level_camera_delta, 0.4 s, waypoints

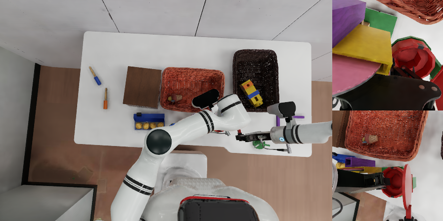R 292 749 -47, -50 86 -9, 85 51 16, 16. L 193 807 -7, 7 99 -15, 90 0 43, 6. Camera 955, -1 100 8, 100 1 0

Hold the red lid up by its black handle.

R500500500500500500484 L501500498500493500494
